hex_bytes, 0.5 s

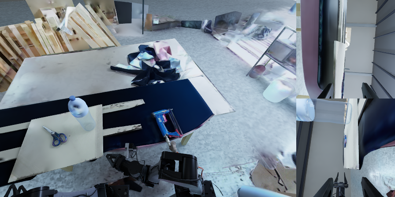R -204 750 208, -89 8 46, 10 99 2, 45. L -624 753 70, -54 4 84, -6 -100 1, 45. Camera 886, 0 77 64, 100 0 0

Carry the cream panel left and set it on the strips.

done
